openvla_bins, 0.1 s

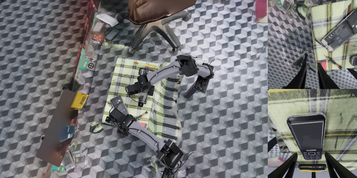R 70 9 1331, 6 14 99, -97 -21 9, 75. L -56 226 1189, -12 27 96, 32 -90 29, 28. Camera 1296, 0 -30 -95

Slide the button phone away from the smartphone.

128 128 128 128 128 128 204 128 128 128 128 128 128 80
